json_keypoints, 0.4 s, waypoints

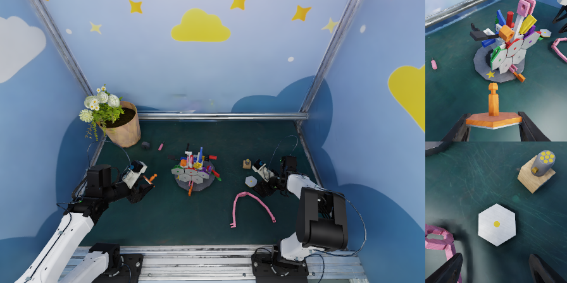R 316 -275 52, 40 42 -82, 68 -73 -4, 72. L 254 197 184, 60 -58 -55, -69 -72 0, 53. Camera -122 -54 889, 63 0 -77, 0 -100 0
{"right": {"points": [267.7, -325.3, 150.1, 284.5, -241.9, 53.8, 347.3, -309.1, 50.5]}, "left": {"points": [181.9, 266.2, 250.7, 229.0, 170.6, 184.4, 279.6, 223.7, 184.3]}}

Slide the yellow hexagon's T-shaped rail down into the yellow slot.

{"right": {"points": [267.9, -322.2, 151.0, 289.3, -237.9, 56.7, 352.2, -303.1, 56.3]}, "left": {"points": [182.6, 266.2, 251.4, 243.2, 185.4, 184.6, 265.3, 208.4, 184.6]}}
